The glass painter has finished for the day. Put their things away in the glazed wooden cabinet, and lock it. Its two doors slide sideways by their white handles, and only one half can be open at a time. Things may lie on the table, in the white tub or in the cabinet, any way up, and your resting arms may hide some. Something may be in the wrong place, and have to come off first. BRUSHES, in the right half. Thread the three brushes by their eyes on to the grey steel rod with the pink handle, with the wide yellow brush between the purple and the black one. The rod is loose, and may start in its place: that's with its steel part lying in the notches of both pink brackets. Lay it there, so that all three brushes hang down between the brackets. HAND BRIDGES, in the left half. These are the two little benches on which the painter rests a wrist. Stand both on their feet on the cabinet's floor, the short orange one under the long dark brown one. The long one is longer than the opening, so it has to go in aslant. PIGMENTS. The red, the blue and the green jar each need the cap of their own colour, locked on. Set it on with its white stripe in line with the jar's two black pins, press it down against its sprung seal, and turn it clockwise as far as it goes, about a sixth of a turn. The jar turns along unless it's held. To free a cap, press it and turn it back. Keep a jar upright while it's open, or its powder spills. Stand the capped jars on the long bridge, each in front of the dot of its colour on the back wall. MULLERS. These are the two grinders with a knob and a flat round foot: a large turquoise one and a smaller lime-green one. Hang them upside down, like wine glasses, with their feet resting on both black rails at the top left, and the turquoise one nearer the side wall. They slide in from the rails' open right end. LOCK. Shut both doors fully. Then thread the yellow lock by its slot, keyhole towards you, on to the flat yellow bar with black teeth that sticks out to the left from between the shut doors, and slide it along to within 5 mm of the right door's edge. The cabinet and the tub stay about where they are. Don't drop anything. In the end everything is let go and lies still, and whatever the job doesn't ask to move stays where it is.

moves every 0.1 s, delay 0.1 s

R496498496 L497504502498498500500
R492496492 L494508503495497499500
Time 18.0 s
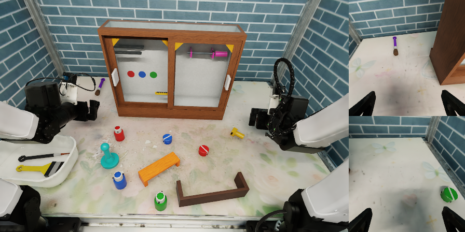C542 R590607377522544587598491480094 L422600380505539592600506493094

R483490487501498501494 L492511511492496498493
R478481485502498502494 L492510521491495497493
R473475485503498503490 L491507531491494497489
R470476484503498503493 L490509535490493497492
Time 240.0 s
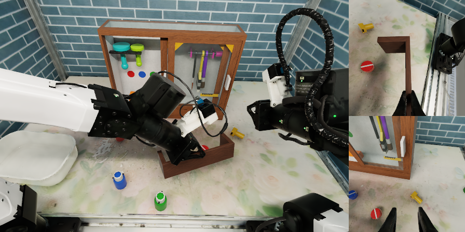C542 R557576347485550585598500518029 L520590318576565505530471409008

R492499499505498496500 L478470509483494487494
R489497499508497494500 L476468509481494486494
R491497499508497494500 L481473504484496488494
R489495500511497491500 L478471508483494487494
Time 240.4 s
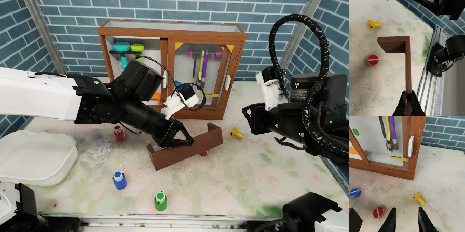C542 R553577346481547586597497523029 L512585324581559503536454419008

R485493500515496489500 L476471507482495486494
R487494500512497490500 L481475502485497488494
R486491500515497489500 L477474507484495487494
R485488501518497488500 L476473507482495486494
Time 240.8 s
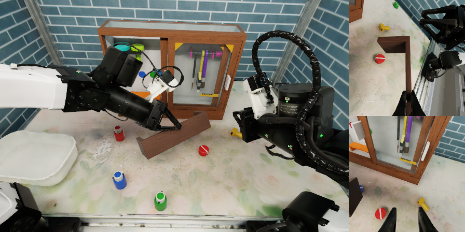C542 R547577345478541589594486530029 L505580331585552502539439431008

R477490499521494486505 L471472509479494484494
R476489499523494485505 L467471514478492484494
R477485500524494485500 L469472510478494483494
R476483501524494485500 L471473509478495483494
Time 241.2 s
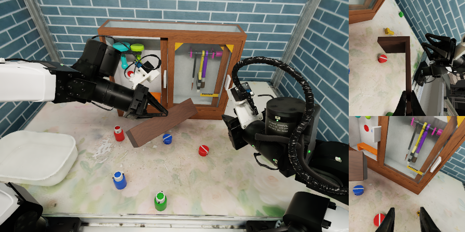C542 R538578343472529592587467537034 L496575339590543504539423450008

R475481500525494486500 L473474507479496484494
R474481499525494487500 L475476506480496484494
R473481498525493487500 L478479506482497485494
R473478497525492488500 L480481506483497486494
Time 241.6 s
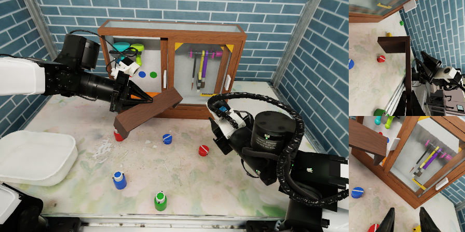C542 R529578342465516592575445538034 L486571346594534507534410471008

R472476496526492489500 L483486505485498487494
R471476495526491489500 L485489504486499488494
R470477494526490489500 L489491501489500490494
R469475493526489490500 L491492499491501491494
